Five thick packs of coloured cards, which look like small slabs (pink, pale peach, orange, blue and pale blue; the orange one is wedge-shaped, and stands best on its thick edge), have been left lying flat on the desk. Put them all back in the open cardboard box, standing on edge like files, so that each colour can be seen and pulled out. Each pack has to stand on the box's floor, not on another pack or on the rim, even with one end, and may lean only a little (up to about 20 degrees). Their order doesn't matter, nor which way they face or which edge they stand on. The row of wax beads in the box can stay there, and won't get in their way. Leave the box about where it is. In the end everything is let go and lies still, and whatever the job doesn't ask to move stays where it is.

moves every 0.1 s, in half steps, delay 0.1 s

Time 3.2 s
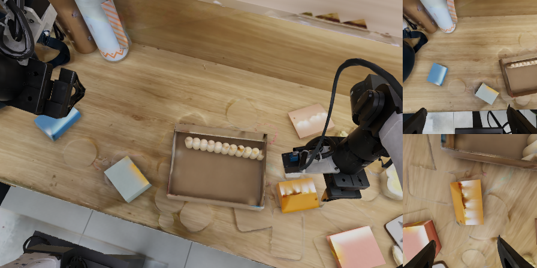C568 R560657283484597484492515599073 L441603310514588545595501468092

R494526495494488502500
R494526494494488502500
R494524495496488501500
R495520497496490501500
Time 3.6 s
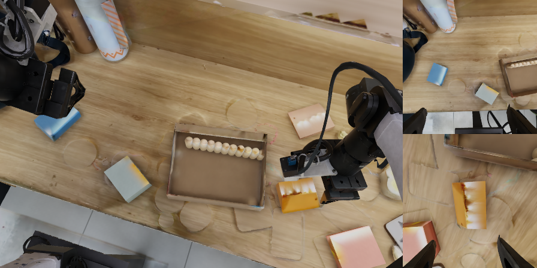C568 R560660282484597481489517598073 L441603310514588545595501468092

R496514499498492501500
R496512501498492501500
R496510501500494500500
R496510501500494500500
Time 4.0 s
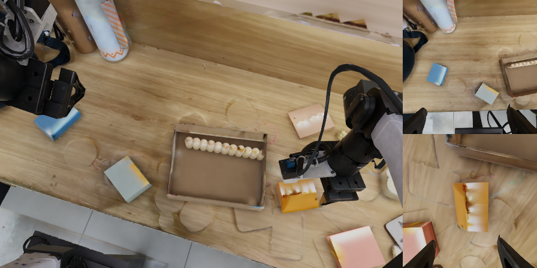C568 R560661282485597480488518598073 L441603310514588545595501468092

R496508501
R498506501
R498504501
hold
